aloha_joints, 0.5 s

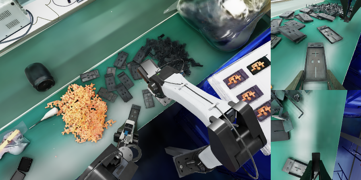R joints 18 103 66 -55 12 85, 298 -170 49, 3 -20 -98, -92 -39 5, 13. L joints -57 121 7 90 -21 -10, 225 -5 12, 77 -52 -38, -55 -83 1, 41. Camera 152 -2 779, 27 -8 -96, -31 -95 0
[-0.992, 2.110, 0.115, 1.569, -0.366, -0.174, 0.44, 0.317, 1.791, 1.151, -0.964, 0.206, 1.484, 0.14]

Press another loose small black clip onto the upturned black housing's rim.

[-0.992, 2.110, 0.115, 1.569, -0.366, -0.174, 0.32, 0.393, 1.708, 1.110, -0.857, 0.180, 0.908, 0.09]
